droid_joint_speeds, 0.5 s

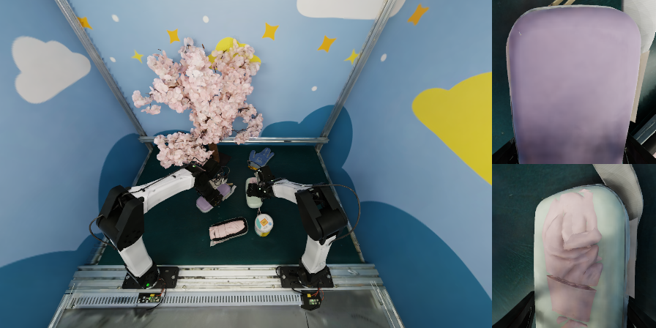R joints 27 107 59 -14 -10 25, 375 -116 27, 35 34 -87, 7 -94 -34, 78. L joints -32 107 80 -53 0 10, 319 97 84, 12 -10 -99, -67 -74 -1, 86. Camera -52 -54 803, 63 -2 -78, -1 -100 2

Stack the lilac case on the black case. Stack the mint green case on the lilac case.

[0.00, 0.00, 0.00, 0.00, 0.00, 0.00, 0.25, -0.26, -0.27, -0.32, 0.10, 0.04, 0.19, 0.18]
